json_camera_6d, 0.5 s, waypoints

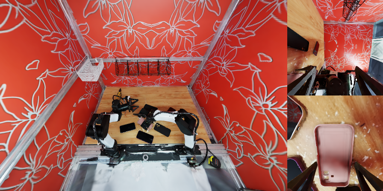R 28 278 883, -16 55 82, 57 -63 53, 94. L -58 75 819, 95 -25 21, -1 -66 -75, 94. Camera 867, -1 -65 -76
{"right": {"position": [0.028, 0.278, 0.883], "rotation": [-0.807, -0.551, 0.214, 0.570, -0.630, 0.527], "gripper": 0.094}, "left": {"position": [-0.058, 0.075, 0.819], "rotation": [-0.325, -0.706, 0.629, -0.012, -0.662, -0.750], "gripper": 0.094}}

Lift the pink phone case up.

{"right": {"position": [0.029, 0.280, 0.884], "rotation": [-0.806, -0.552, 0.215, 0.571, -0.629, 0.528], "gripper": 0.064}, "left": {"position": [-0.058, 0.075, 0.819], "rotation": [-0.325, -0.707, 0.628, -0.012, -0.661, -0.751], "gripper": 0.094}}
